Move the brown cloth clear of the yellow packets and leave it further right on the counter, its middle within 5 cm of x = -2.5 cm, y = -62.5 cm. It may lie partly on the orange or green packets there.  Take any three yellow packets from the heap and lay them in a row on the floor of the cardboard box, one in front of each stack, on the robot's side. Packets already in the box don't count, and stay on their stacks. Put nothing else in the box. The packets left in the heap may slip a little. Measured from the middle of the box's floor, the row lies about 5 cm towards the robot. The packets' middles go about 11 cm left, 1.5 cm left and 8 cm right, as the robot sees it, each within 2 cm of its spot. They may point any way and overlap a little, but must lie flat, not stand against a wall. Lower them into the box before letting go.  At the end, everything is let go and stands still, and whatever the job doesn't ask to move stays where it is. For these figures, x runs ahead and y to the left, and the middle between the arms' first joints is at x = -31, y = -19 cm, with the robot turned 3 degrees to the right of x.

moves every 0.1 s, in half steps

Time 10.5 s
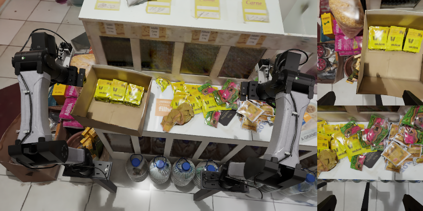C559 R591654357505588547600500490092 L417652372503588548600502490092

R473522502499510504500
R445546507500520508500
R409574512502534512500
R398578517506548513500
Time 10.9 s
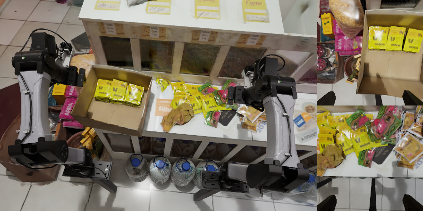C559 R582663356501591542599504489092 L417652372503588548600502490092

R396578524511562513500
R399580534514572517500
R401582537516576518500
R399584540516578518500
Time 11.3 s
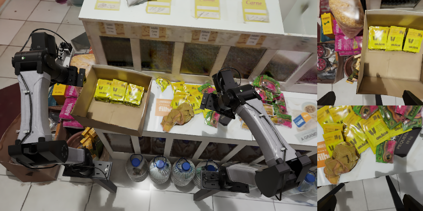C559 R561679356503592539595509470092 L417653372503588548600502490092

R396590543514578519500
R392592542514578519500
R393590540514576519500
R392590538514574519500
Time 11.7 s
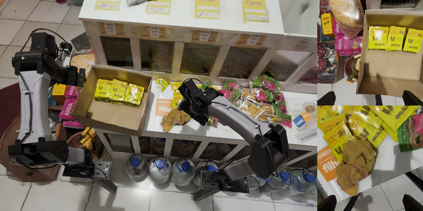C559 R538698360509593536580515442092 L417653372503588548600502490092

R408578533514566519500
R420566531516560516500
R440538529517548514500
R453520530516538510500
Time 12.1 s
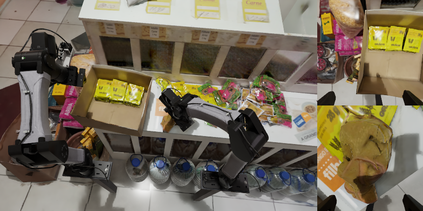C559 R525711362511593535563520425092 L417653372503588548600502490092

R473502527513528507500
R488492523511518503500
R499490517508512500500
R502490512508508498500
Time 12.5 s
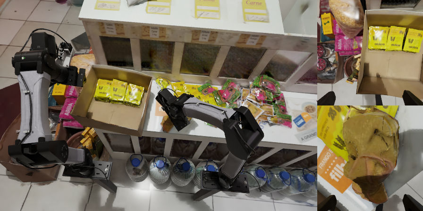C559 R522712363510593536556524421092 L417653372503588548600502490092

R504490511507506496500
R504490511507506496500
R503492510505504494500
R501496504
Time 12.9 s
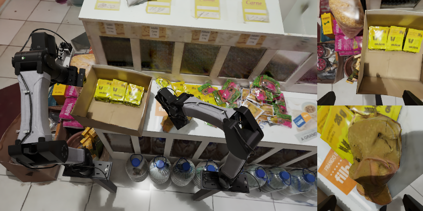C559 R522711365511592539554527420092 L417653372503588548600502490092

hold
R505504496
R505502496
R505502496
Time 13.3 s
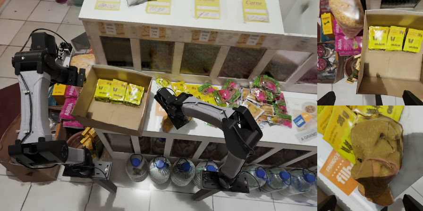C559 R522711366512591540554527420092 L417653372503588548600502490092

R505502494
R505502494
R505502496
R503502497
R503502497
hold
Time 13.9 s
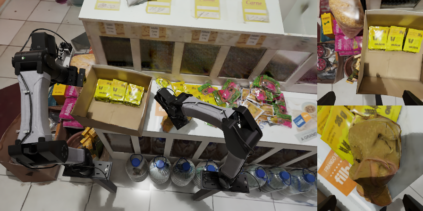C559 R522711365513591539554526420092 L417653372503588548600502490092

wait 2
R503526510
R503550518
R503566524501498502500
R506570527
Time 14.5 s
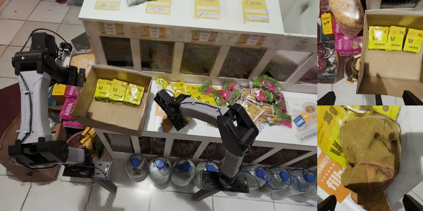C559 R523716366515592537555523420092 L417653372503588548600502490092

R503558530504496505500
R495548531504496507500
R493534523504496507500
R492522515504496507500
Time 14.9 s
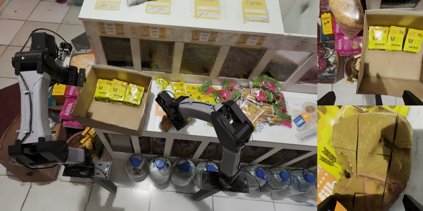C559 R524723369516591538555524420092 L417653372503588548600502490092

R494514508502496508500
R495512506502496506500
R497512505502498506500
R499512503500498506500
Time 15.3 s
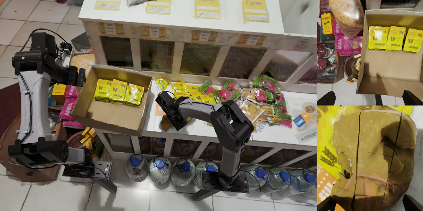C559 R524724370514591539555525420092 L417653372503588548600502490092

R499508503
R498506501
hold
R498502501501498502460
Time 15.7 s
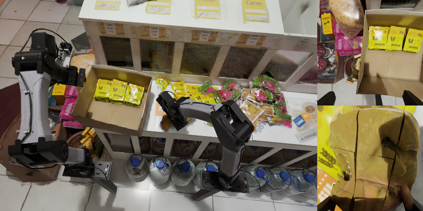C559 R524725370514592538556525421083 L417653372503588548600502490092

R498502501501500502460
R494498506503500503460
R489492512506500505475
R489492512506500505481
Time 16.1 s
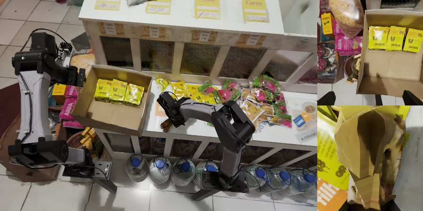C559 R525724369513592538556525421038 L417653372503588548600502490092

R490500509503500503490
R494504506501500502494
R495504506501500502495
R495504506501500502495
R495504506501500502505
R495504506
R495504506
R495504504
R495504504
R495504504
R495504504
R495504504
R497474490
R499442477
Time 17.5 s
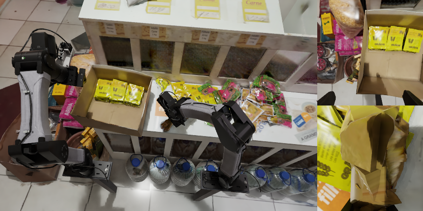C559 R524724369513591539556526421035 L417653372503588548600502490092

R511410463
R525380454
R573374458506502498500
R614386462509500495500
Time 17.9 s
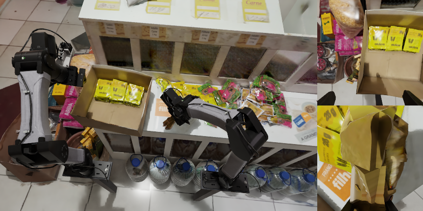C559 R528710367509590542555531422035 L417653372503588548600502490092

R654416469507498489500
R679442469505496484500
R675458477505490484500
R666466481506484486500
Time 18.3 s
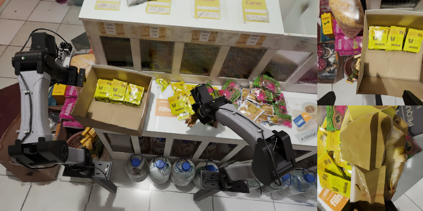C559 R557702365515588545552532421035 L417653372503588548600502490092

R659474492507482487500
R649480506510480491500
R638488518514476491500
R632492526517474493500
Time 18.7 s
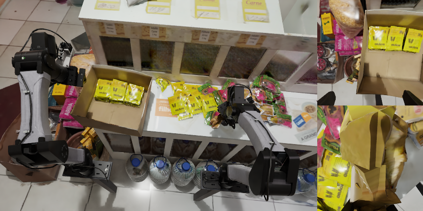C559 R586704363519588545552530420035 L417653372503588548600502490092

R610490530519472494500
R593486536519472494500
R561488535517474495500
R544484532517478495500
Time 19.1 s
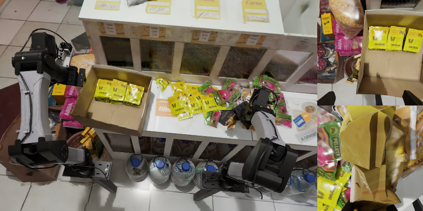C559 R603707365517586548557531424035 L417653372503588548600502490092

R520474529517482495500
R506470525515486495500
R498470521513490496500
R498472520511494496500
